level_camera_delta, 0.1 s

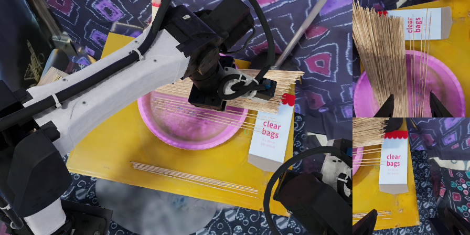R 255 547 54, 17 81 56, 96 -1 -28, 91. L 97 545 226, 39 92 -2, -28 9 -95, 46. Camera 675, 0 95 31, 100 0 0

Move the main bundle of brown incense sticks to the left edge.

R500500500500500500501 L508527493496500505499
